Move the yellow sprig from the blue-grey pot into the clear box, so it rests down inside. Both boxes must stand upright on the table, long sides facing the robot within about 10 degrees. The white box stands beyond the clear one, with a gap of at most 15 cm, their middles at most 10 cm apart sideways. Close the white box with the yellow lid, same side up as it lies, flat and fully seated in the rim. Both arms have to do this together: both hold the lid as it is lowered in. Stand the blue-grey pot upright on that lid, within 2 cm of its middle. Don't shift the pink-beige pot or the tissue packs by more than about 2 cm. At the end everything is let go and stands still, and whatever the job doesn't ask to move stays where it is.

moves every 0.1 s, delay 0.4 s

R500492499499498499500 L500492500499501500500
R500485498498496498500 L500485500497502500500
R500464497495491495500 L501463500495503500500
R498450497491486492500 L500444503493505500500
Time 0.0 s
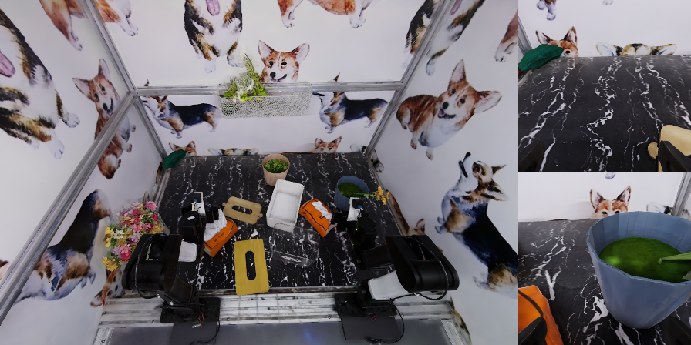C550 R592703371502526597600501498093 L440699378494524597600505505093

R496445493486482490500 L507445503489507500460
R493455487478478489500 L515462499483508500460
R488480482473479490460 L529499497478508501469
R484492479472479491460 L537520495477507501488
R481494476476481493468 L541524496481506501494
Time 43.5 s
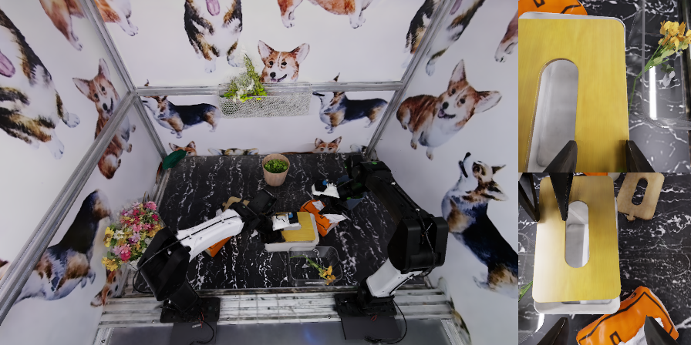C550 R555680358434575499498500600059 L523696336561579501506496400041

L506492503502501496490
L503495502
L501498501
L500499501
hold
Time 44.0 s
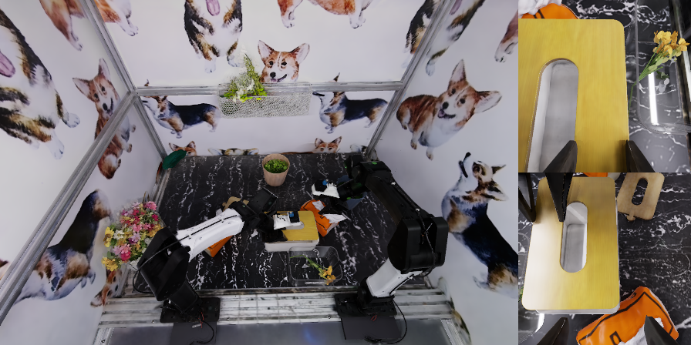C550 R555680358434575499498500600059 L525694336565576500502497400041

hold
hold
R493503500
R486506499
R474511498499501501500
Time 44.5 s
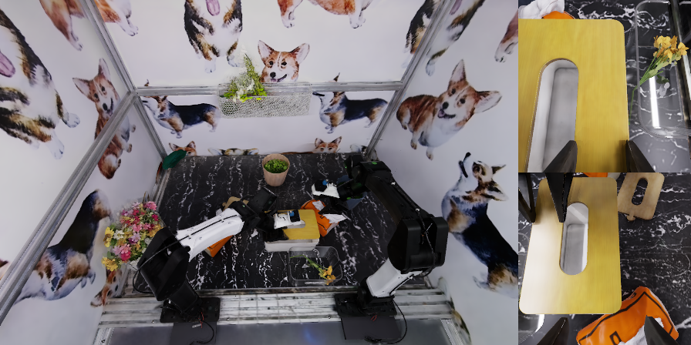C550 R555680358434575499498500600059 L526693337566575500502498400041

R464516496
R467515496499502502500
R470513500500502502500
R475511502501503502500
R477510502501503502500
R480510501500503501500
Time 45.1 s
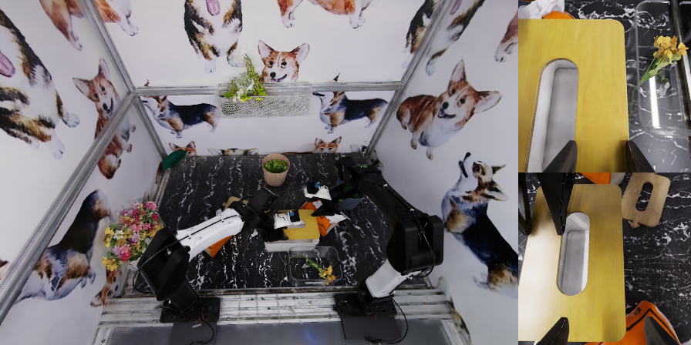C550 R547683357434575497496501600059 L526693337566575500502498400041

R486507501
R490508501
R493510500
R494513499
R494513499
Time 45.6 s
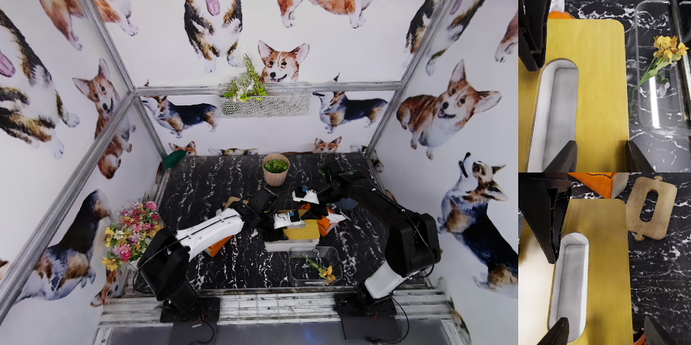C550 R538687357432574497497501600059 L526693337566575500502498400041

R495511499
R496512498
R497513498
R497512498
R497509498
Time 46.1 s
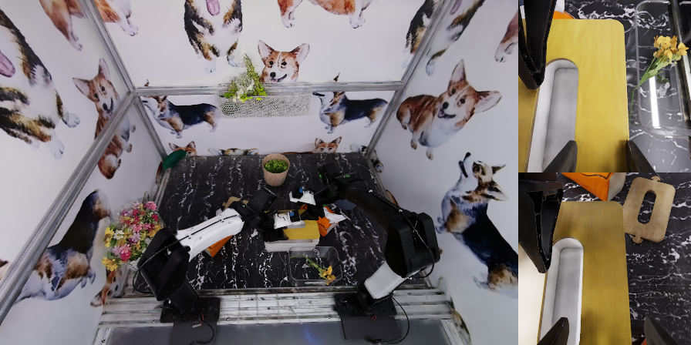C550 R536690357432573499499500600059 L526693337566575500502498400041

R497508498
R498508497
R498508497
R498508497
R498506498
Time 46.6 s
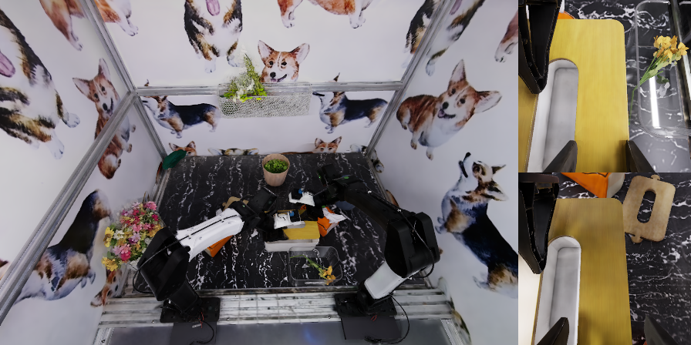C550 R536691358432573500499500600059 L526693337566575500502498400041

R499504499
R500503500
R500503500
R500502500
hold
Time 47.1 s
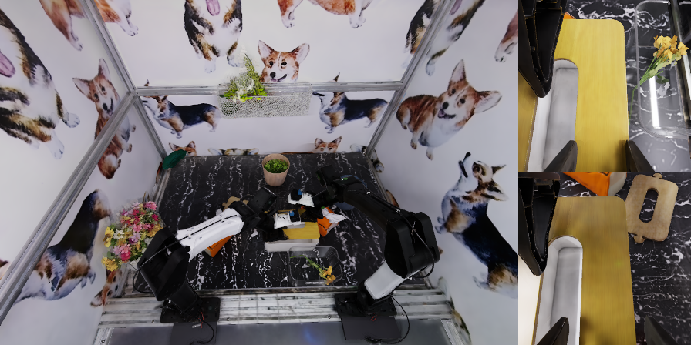C550 R535692357432573499499500600059 L526693337566575500502498400041

hold
hold
R500501499
R500502499
R500502499
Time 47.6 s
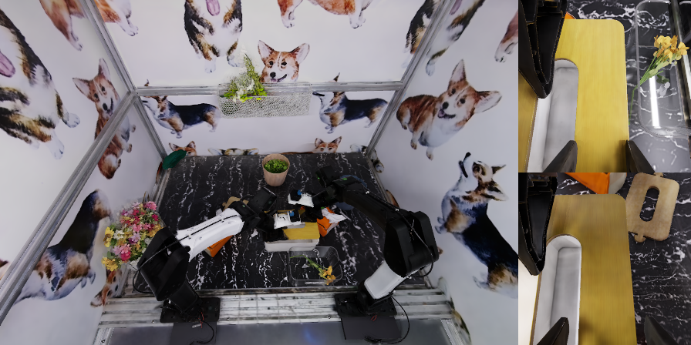C550 R535693357432574498499501600059 L526693337566575500502498400041

hold
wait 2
R500500500501500501469
R500500500501500501469
R500499500500500501483
R500498501501500500487
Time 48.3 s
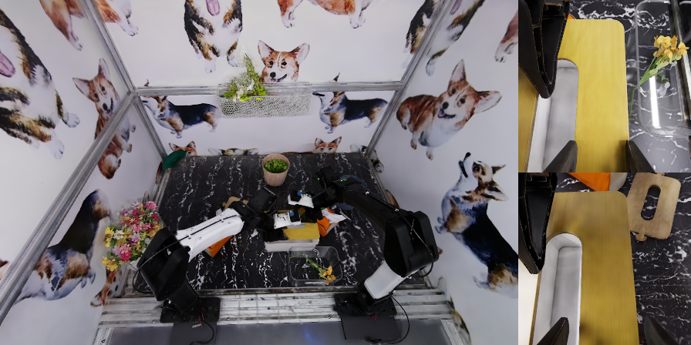C550 R535693357432574498499502600059 L526693337566575500502498400041

R500498501501500500487
R500498501501500500487
R501498501
R500498501
R500498501
R500498501
R500498501
R500498501
R500498501
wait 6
R502504501 L502505501
R503508501501501499490 L503509501501501499490
R504511501 L503512501
R504511501 L503512501
R503512500 L503513500
R502514499 L503514500
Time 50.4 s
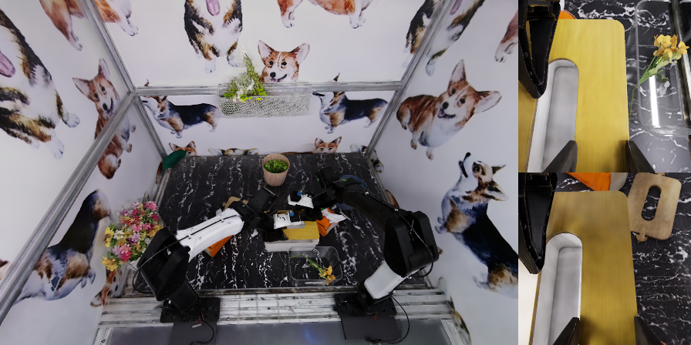C550 R535694357432573498499501600042 L526693337566575500502498400041

R502516499 L503516500
R502517499 L503517500
R502517499 L503517500
R502515499 L502514500
R502513499 L502512500
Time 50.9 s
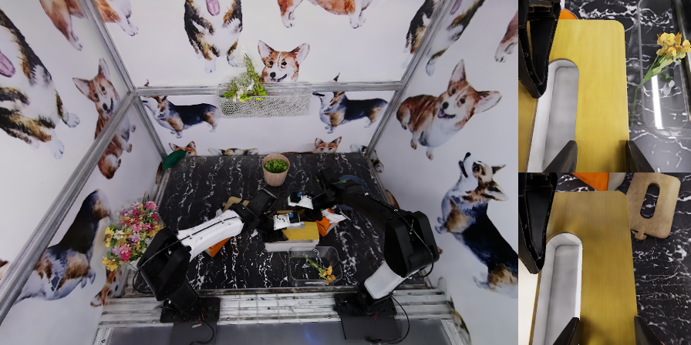C550 R535696357432574500499500600042 L526696337566575501502500400041

R502512499 L502511500
R502512499 L502511500
R502511498 L503510499
R501509498 L502508499
R501506498 L502505499
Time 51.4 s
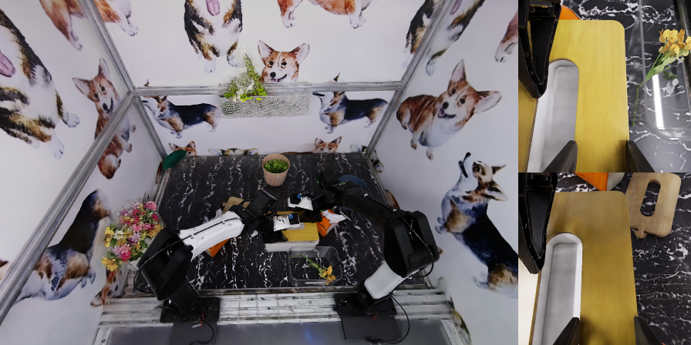C550 R535697357432573500500499600042 L526697337567575502502501400041

R501503498 L501503499
R501502499 L501502499
R501501498 L500501498
hold
hold
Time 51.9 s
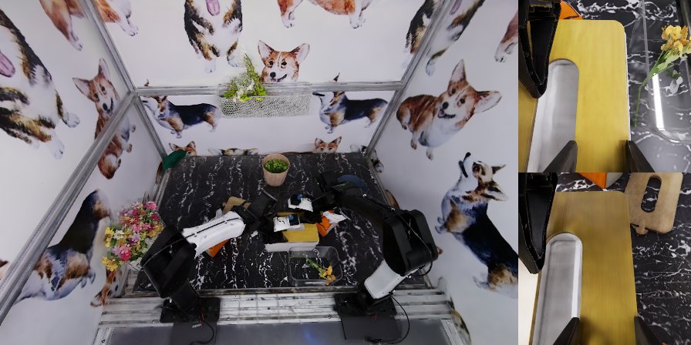C550 R536700357432573500500500600042 L526699337566575501501500400041

hold
hold
hold
R500500498 L500500498
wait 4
R499500499500500500514 L499500500500500500514
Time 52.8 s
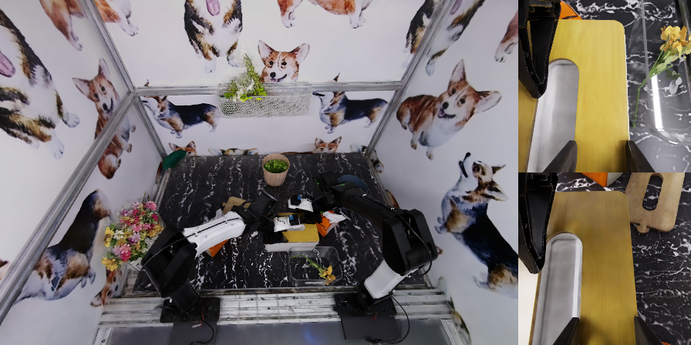C550 R536700357432574500500501600042 L527700337567575500501499400041

R499500500500500500509 L499500500500500500510
R499499500500500500506 L499500500500500500506
R498497500 L498501498
R497497500 L498501498
R497497501 L498501498
R498497501 L498501498
R498493501 L498497498
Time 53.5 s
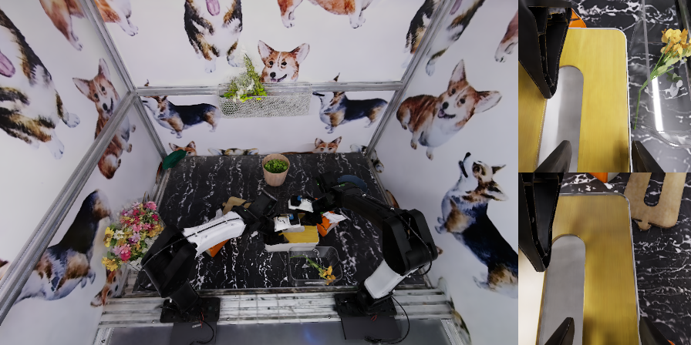C550 R537701357434575499500501600051 L527699337567574501502499400050

R498489501 L498494498
R499479502 L497483498
R500468503 L498472499
R509458508503503500491 L489463501502498499500
R518454510503506499491 L480459502502496498500
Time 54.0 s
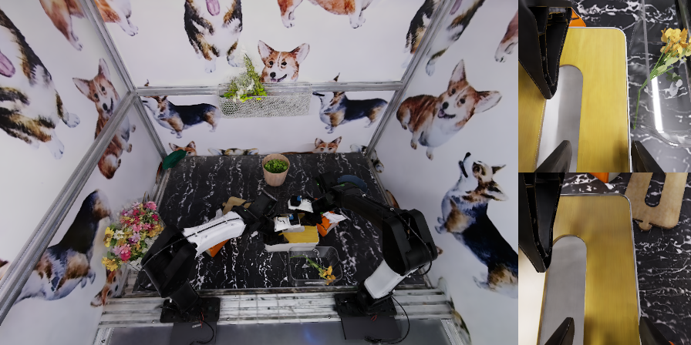C550 R537701356434575499500502600051 L527700337567575500502498400050

R530458512503509497495 L466466501502494499500
R539465515503512496500 L459474501501492500500
R540473513502511495500 L459483499500493501500
R541481513502511494500 L457491496498493502500
R542484515504510494500 L456493496498494503500
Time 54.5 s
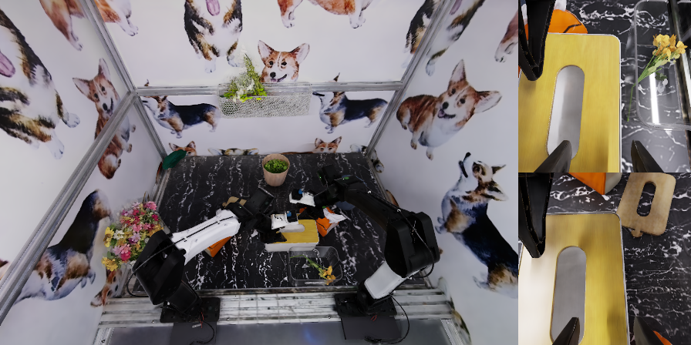C550 R539689359434575502504500600042 L521689337567574503506499400050

R543486516505510494500 L456493496498494502500
R545488517505510494500 L458491495499495502500
R545488518506510493500 L460492494499495502500
R545491519506510493500 L462493493498496502500
R546494519505510493500 L470496493498497502500
